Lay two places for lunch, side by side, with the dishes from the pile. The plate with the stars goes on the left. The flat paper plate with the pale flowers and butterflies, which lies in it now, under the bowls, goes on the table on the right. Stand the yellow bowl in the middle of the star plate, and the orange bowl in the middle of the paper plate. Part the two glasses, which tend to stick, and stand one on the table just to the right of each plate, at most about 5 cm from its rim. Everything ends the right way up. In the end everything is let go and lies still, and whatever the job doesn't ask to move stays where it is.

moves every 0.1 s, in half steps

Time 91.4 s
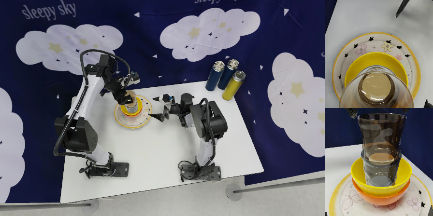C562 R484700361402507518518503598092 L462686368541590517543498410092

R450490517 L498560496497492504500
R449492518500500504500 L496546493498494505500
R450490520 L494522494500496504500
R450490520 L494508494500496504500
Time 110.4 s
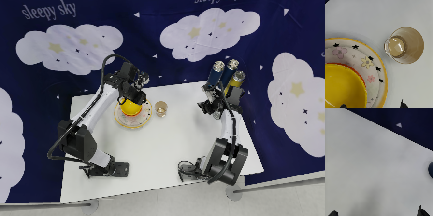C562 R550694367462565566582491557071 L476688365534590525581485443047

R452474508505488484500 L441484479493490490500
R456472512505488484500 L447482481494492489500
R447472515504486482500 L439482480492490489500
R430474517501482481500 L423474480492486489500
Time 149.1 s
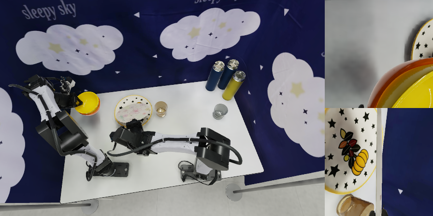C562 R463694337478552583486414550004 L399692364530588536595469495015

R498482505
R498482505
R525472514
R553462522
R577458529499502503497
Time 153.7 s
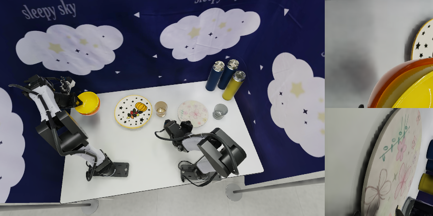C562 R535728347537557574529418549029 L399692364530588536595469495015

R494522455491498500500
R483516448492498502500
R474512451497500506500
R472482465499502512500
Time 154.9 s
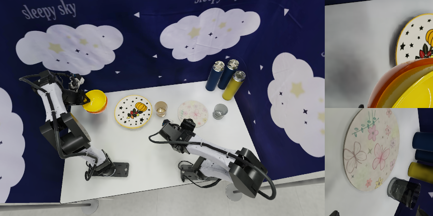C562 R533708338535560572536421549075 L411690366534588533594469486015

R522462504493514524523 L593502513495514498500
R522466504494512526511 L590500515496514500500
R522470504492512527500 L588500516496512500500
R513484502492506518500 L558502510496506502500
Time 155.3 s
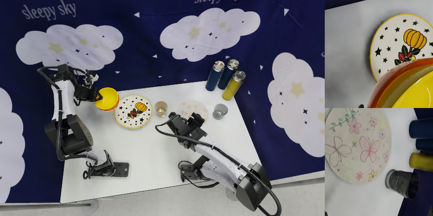C562 R538701339534565568552427544091 L427689369538588529592468476015

R511484503490504519500 L556500511496506502500
R514482501489506522500 L563496516497508504500
R520472503492510527500 L579492524499514503500
R508480502493504522500 L558490523502510504500
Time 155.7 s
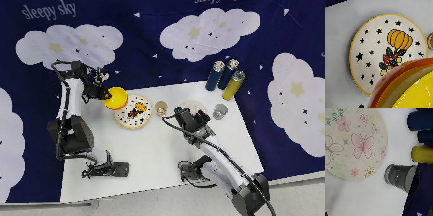C562 R542697340532569565561433542091 L437688370540588525590467471015

R508480502492504523500 L556490529502508504500
R514478504491506525500 L563494532499508503500
R517470507493508529500 L575498535499512503500
R520464507491510534500 L549506528497506504500
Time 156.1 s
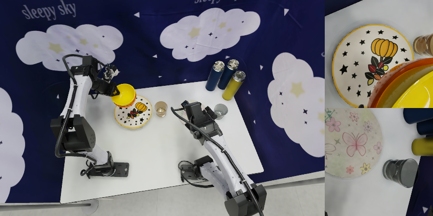C562 R546691341529574561572441537091 L448685373542587524587468463015

R523462508488512541500 L519510519
R523456513491512546500 L501510515
R520456516491512548500 L501508515
R516458517491510550500 L500510513
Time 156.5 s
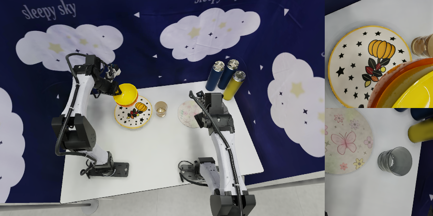C562 R555682341524580555586457526091 L450685374542588523587468463015

R514454518493510551500 L500508513
R500470516498504539500 L502510512
R495474516501502536500 L503510514
R499474512500502534500 L502510512
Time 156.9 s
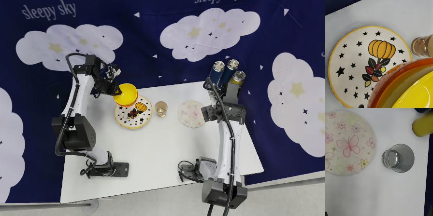C562 R561675343512586550596477518091 L450685374542588523587468463015

R508470514499504532500 L502510512
R500478513499502528500 L502510512
R496484514500500525500 L502510512
R497486511501500522500 L502510512
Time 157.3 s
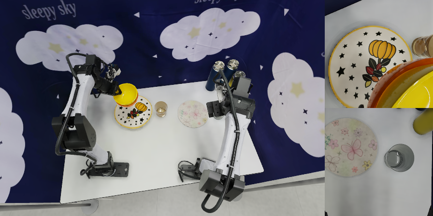C562 R563671344505587548598487513091 L450686374542588523587468463015

R499486512500500521500 L502508512
R498488510497500520500 L502504508
R499488512499500519500 L500500504
R501488511499502519500
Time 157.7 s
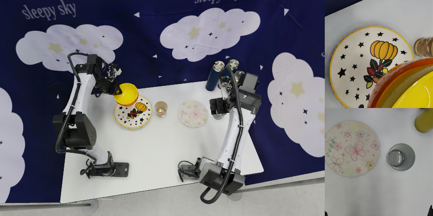C562 R565668345500588547599495509091 L450687375541589522588469464015

R498490510501500518500
R496496509500498513500
R492500506501496511500
R491502505500496509500
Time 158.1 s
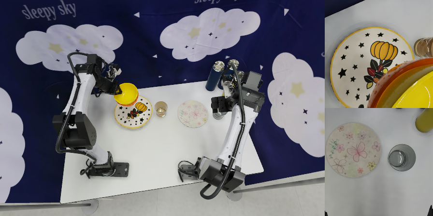C562 R566667346498588547600498508091 L450686375540589523588469464015

R491502505500496509500
R494502506500498509500
R494502506500498509500
R494502506500498509500
R494502506499498507500
R494502506499498507500
R493504504499498507500
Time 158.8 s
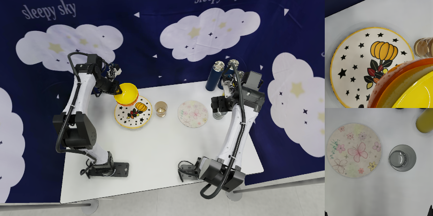C562 R565667346498588547600498508091 L450687375540589522588469464015

R493504504499496507500
R493504504499496507500
R493504504499498507500
R493504504499498507500
R493504504499498507500
R493504504499498507500
R493504504499496507500
R495504503501498506500
R497502504
hold
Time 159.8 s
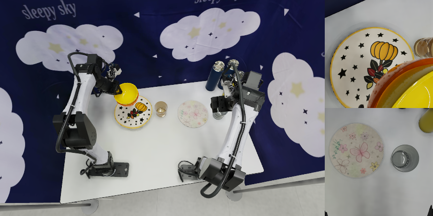C562 R565667346496589546600500509091 L450686375540589522588469464015

hold
L530504497
L560508493497500499500
L580514484495500498500
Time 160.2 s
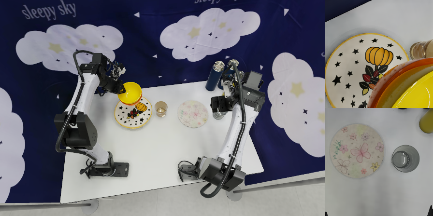C562 R565667346495588547600501509091 L457686377541588524587470461015

L555516480490496498500
L549518478491492500500
L556520481492492502500
L574520481492494502500
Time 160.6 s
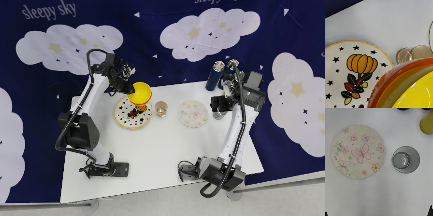C562 R565667346495588547600501509091 L469686376542588523586470460015

L549520481490494503500
L545518487492492502500
L554516494495492503500
L569512497496492502500
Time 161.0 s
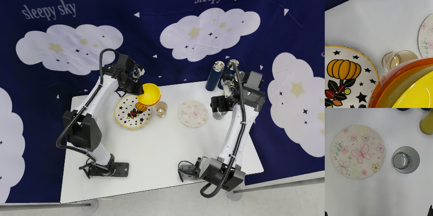C562 R565667346495588547600501509091 L480687375542588522586469460015

L553508497496494502500
L551502502498492501500
L557498506501492502500
L574500503501494502500
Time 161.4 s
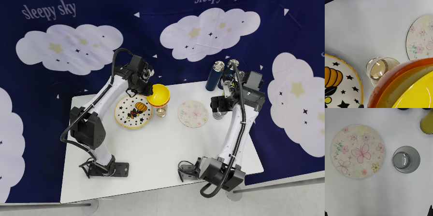C562 R565667346494588547600501509091 L492688374542588522587469461015

L551502502498494501500
L549504503499492503500
L557502506501492502500
L573502504501492502500
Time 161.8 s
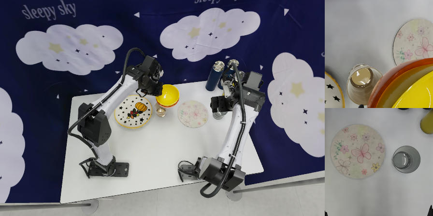C562 R565667346494588547600501509091 L503689374541589521587469461015

L553502501501494502500
L550506505499492503500
L556506506501492502500
L569508506501494502500
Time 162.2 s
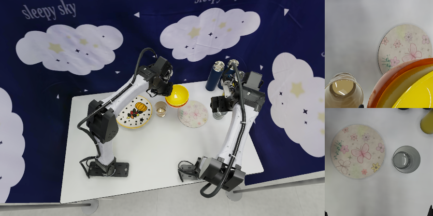C562 R565667346494588547600501509091 L514689374541588521587469461015

L571528501
L565540504502494504500
L555546505502492504500
L543558504500492504500
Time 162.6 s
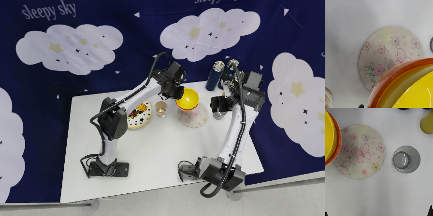C562 R565667346494588547600501509091 L526695373542589520586468461015

L536564503500494504500
L530574502499494507500
L517568498496494509500
L512574493496496509500
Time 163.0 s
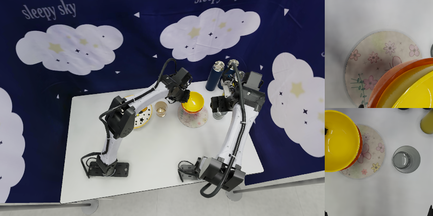C562 R565667346494588547600501509091 L535705373542588521587468462015

L510570497498496508500
L507568496499496507500
L501570493496496509500
L491558491497496511500
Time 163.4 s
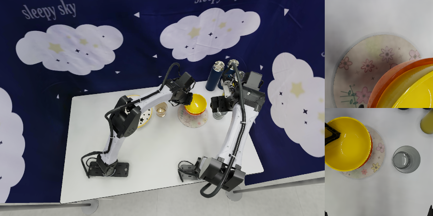C562 R565667346494588547600501509091 L539711374543588522586467462015

L486552494496496509500
L485546497498496508500
L483546498498498508500
L481550494498498508500
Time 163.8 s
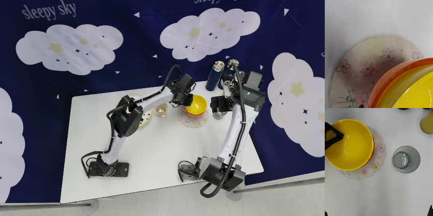C562 R565667346494588547600501509091 L540714374543587523586467462015

L481550494498498508500
L481550494498498508500
L481548494498498508500
L481542494497498511500
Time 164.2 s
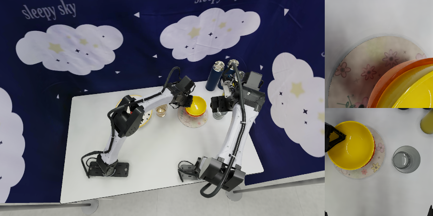C562 R565667346494588547600501509091 L540717374544587523586467462015

L480536493497498511500
L481530494498498508500
L481526494498498508500
L481526494498498508500
L481526494498498508500
L481526494498498508500
L481526494498498508500
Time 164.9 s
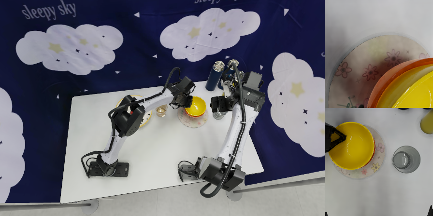C562 R565667346494588547600501509091 L540719374543587523587467462015

L481526494498498508500
L484520495499498507500
L489514497
L493506499
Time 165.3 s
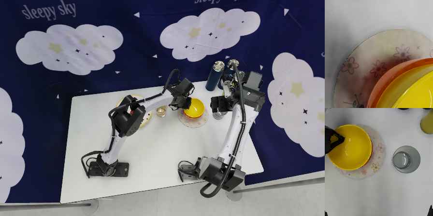C562 R565667346494588547600501509091 L538721373540589522588469463015

L497502499
hold
hold
L509496504502500499490
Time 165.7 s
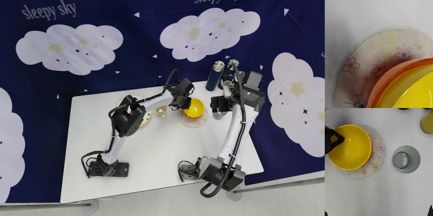C562 R565667346494588547600501509091 L538721373540589523588470463015

L521492505
L522490507
L520488507
L508494502501500497521
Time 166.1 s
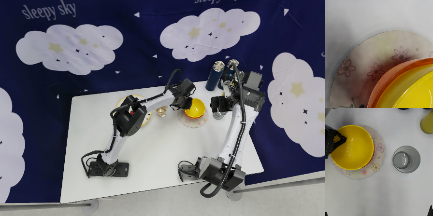C562 R565667346494588547600501509091 L539722374540589523588470463017

L502500499500500500521
L501502497500500500514
hold
L496470502502500504500
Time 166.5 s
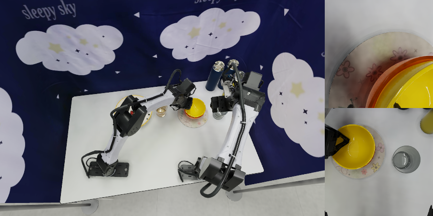C562 R565667346494588547600501509091 L540722374540589523588470463034

L493440504506500506500
L491416509511502508500
L497400515516502505500
L498418513515502503500
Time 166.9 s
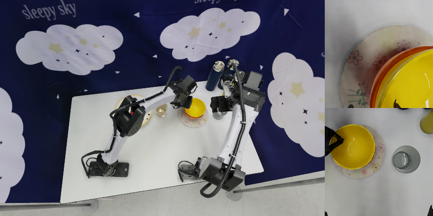C562 R565667346494588547600501509091 L537718373533592521590476464034

L503434514515502499500
L502468508512504498500
L501494502508504498500
L500496500506504499500
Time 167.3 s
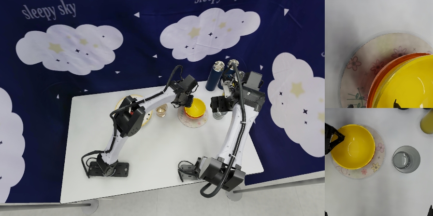C562 R565667346494588547600501509091 L538716374533591525590477464034

L494494494
L496488497504502503466
L495490498504502503466
L495490498503502501490
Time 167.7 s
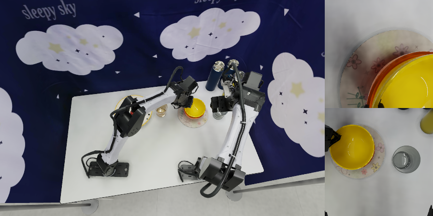C562 R565667346494588547600501509091 L538717373533591524590477463007

L495490498503502501495
L498458501504502500495
L500424504507502496495
L504404507509502495495
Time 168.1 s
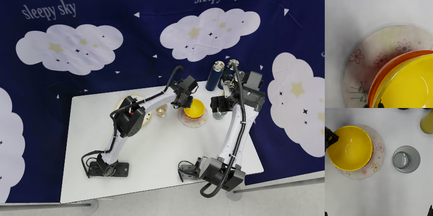C562 R565667346494588547600501509091 L537717372531592523591479464007

L508390511511502492495
L508414511510502493495
L506442508508502494495
L503462505507502496495
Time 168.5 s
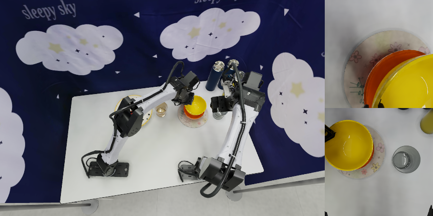C562 R565667346494588547600501509091 L537709373531592523591478464007

L499472503505502497495
L499474503505502497495
L499474503505502497495
L499474503
L498474501
L499474503
L498474501
L498474501
L499474503
L499474503
L499474503
L499474503
L499474503
L498474501
L498474501
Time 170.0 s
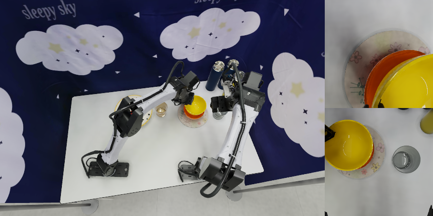C562 R565667346494588547600501509091 L537709373532592524590479463007

L500478500
L500482500
L500486500
L500486500
L500486500
L500486500
L500486500
L500488500
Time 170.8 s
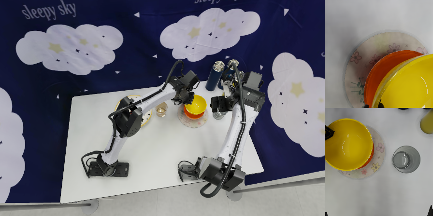C562 R565667346494588547600501509091 L537707373532591525590478462007

L500490500
L500494500
hold
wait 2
L496474502
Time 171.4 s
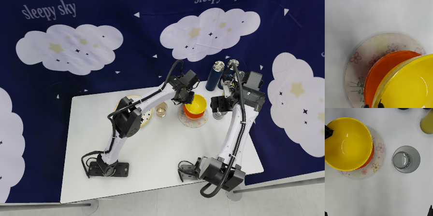C562 R565667346494588547600501509091 L537706373532591525590479462007

L496448505502500499495
L469420514504498495495
L441410520505498493495
L419428514
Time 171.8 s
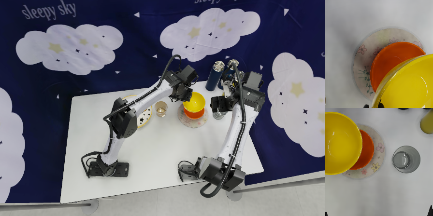C562 R565667346494588547600501509091 L533697372531592525590480462007

L409450517501498497495
L412484504495500503495
L418514499490502503495
L415526498489504501495
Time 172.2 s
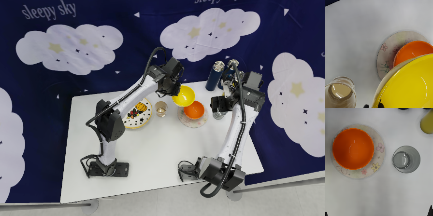C562 R565667346494588547600501509091 L517688374532591529591480463007

L417522501493504499495
L418514503495504498495
L419512500495504496495
L416514500494504497495
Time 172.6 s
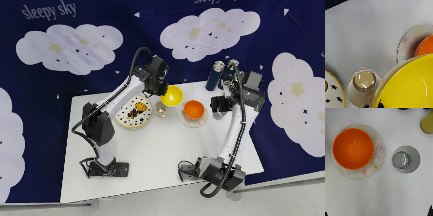C562 R565667346494588547600501509091 L504687375531591529591480464007

L415518498494504497495
L418518499494506497495
L418520496494506497495
L419518498494506497495
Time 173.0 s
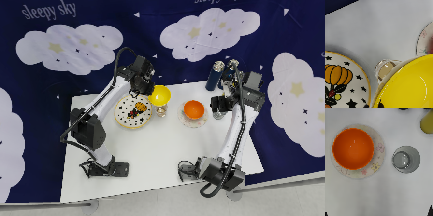C562 R565667346494588547600501509091 L487687375531591529591480464007

L418520496494506497495
L419520493492506498495
L418522492491506496495
L420524491491508496495
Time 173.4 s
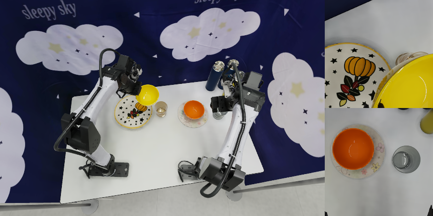C562 R565667346494588547600501509091 L471687376530591529592481465007

L423524491491508496495
L428540493493508495495
L435554496494508494495
L448556496494508492495
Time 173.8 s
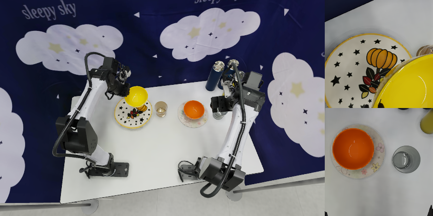C562 R565667346494588547600501509091 L458691376530591529592481465007

L461568496494508492495
L472580495495508491495
L473594492492506493495
L478594489492504493495
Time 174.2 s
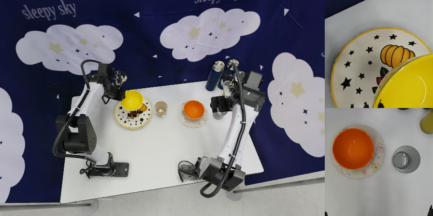C562 R565667346494588547600501509091 L452700376530591529591482463007

L484586491491504491495
L489582488488504490495
L494576489486502491495
L499574489486502491495
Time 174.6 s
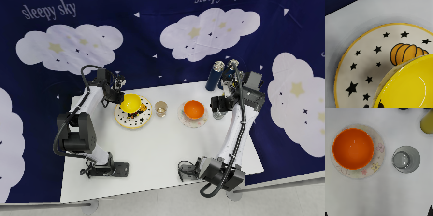C562 R565667346494588547600501509091 L449707377530590531591483461007

L502570487486500491495
L502564487486500491495
L502560487486500491495
L502560487486500491495
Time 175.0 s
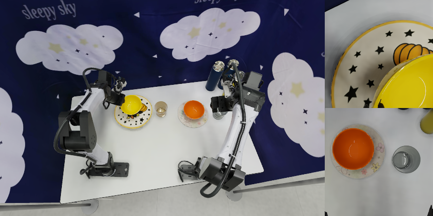C562 R565667346494588547600501509091 L449712377530590531590483460007

L502558487485500492495
L501558486484500491495
L502554487486498491495
L501550486486498491495
